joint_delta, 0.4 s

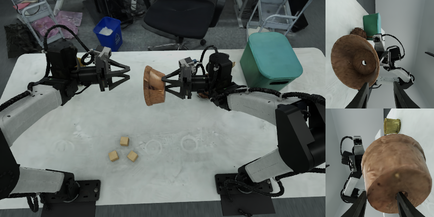R joints 20 92 46 28 -61 76, 317 -40 196, 14 98 -15, -6 -14 -99, 49. L joints -10 86 54 7 68 -65, 331 91 243, 17 -97 -16, 0 -16 99, 40. Camera -59 -8 728, 46 -3 -89, -4 -100 1

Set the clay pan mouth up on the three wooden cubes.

R500500500511500500458 L497503501503496499501
